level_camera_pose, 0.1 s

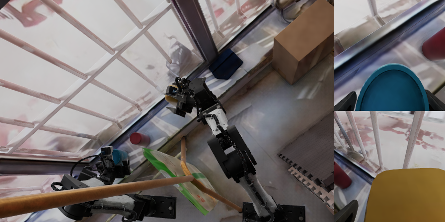R -336 1253 290, -88 40 25, 27 0 96, 93. L -612 1367 46, -1 80 60, 100 -2 5, 93. Camera 1429, -27 95 18, 96 28 0
R416813323412540525527500596093 L347842262499580560600498505093

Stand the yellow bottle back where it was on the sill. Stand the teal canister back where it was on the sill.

R416814322412541524527501596094 L347841262498580560600499504094
